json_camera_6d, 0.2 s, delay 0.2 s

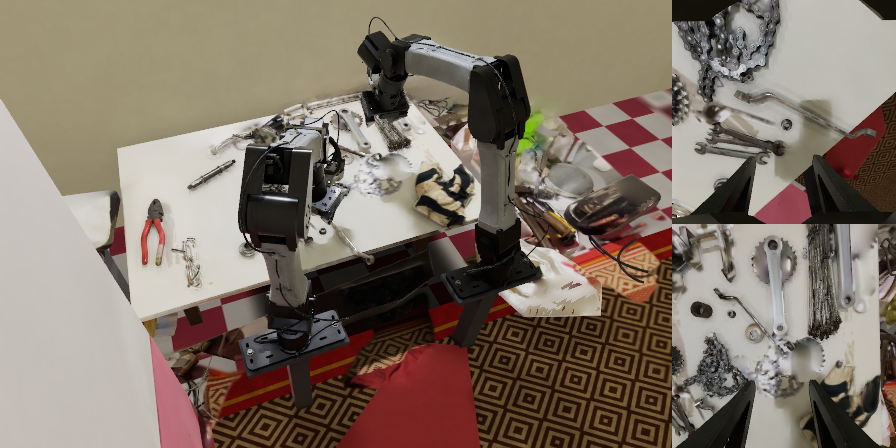R 108 -259 1169, -10 35 93, 96 -20 18, 56. L -41 -21 1061, 7 54 84, 87 37 -32, 61. Camera 856, 0 -66 -75
{"right": {"position": [0.108, -0.259, 1.169], "rotation": [-0.245, -0.915, 0.322, 0.964, -0.196, 0.178], "gripper": 0.056}, "left": {"position": [-0.041, -0.021, 1.061], "rotation": [0.486, -0.752, 0.445, 0.871, 0.374, -0.318], "gripper": 0.061}}

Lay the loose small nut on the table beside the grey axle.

{"right": {"position": [0.110, -0.257, 1.170], "rotation": [-0.246, -0.911, 0.331, 0.965, -0.197, 0.174], "gripper": 0.056}, "left": {"position": [-0.041, -0.020, 1.061], "rotation": [0.483, -0.755, 0.444, 0.872, 0.371, -0.319], "gripper": 0.059}}
